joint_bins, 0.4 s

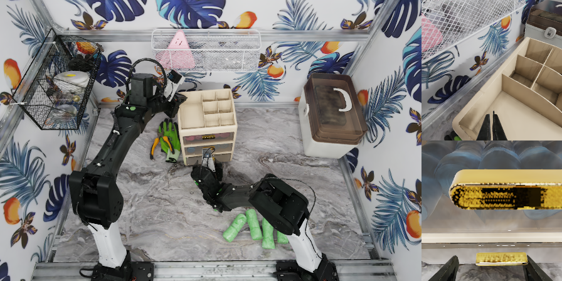R joints 52 124 65 27 42 22, 404 30 56, 91 8 -40, 9 -100 1, 69. L joints -12 111 105 -23 30 19, 531 113 295, 63 -64 -44, -73 -69 -4, 5. Camera -86 26 944, 56 -1 -83, -1 -100 1

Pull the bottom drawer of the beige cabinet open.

128 129 129 127 129 128 141 128 128 128 128 128 128 15
